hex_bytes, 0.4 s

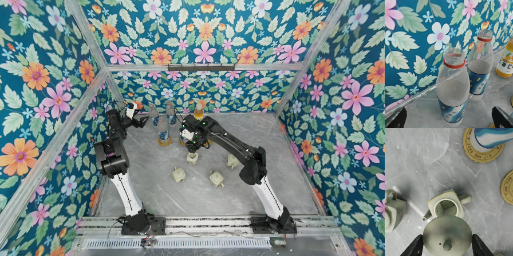R 1 735 453, -19 97 16, 67 1 74, 52. L -314 702 679, 59 20 78, 80 -1 -61, 92. Camera 888, -1 78 63, 100 1 0

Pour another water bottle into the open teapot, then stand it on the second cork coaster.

8008008008008008008DA7F28027E47FE7FA7F0014
